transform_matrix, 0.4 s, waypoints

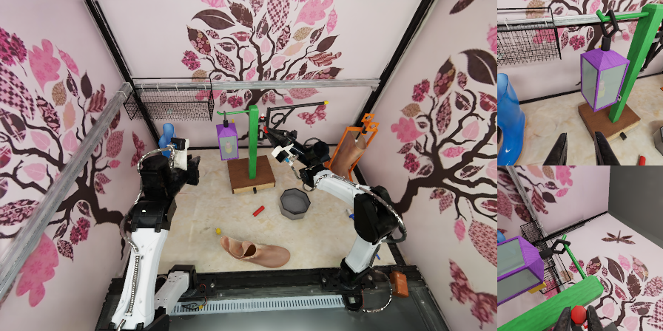R 413 -10 431, 38 83 41, 12 -48 87, 12. L 311 248 412, 93 -27 -26, -28 -96 0, 26. Camera -137 84 911, 64 -3 -77, -4 -100 0
right matrix: -0.918 0.116 0.379 0.413 0.283 -0.477 0.832 -0.010 0.277 0.871 0.405 0.431; gripper: 0.012
left matrix: 0.252 -0.277 0.927 0.311 -0.075 -0.961 -0.267 0.248 0.965 -0.002 -0.263 0.412; gripper: 0.026

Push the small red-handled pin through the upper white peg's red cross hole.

right matrix: -0.921 0.095 0.378 0.415 0.290 -0.483 0.827 -0.013 0.261 0.871 0.417 0.432; gripper: 0.000
left matrix: 0.251 -0.277 0.927 0.311 -0.075 -0.961 -0.267 0.248 0.965 -0.002 -0.262 0.412; gripper: 0.027
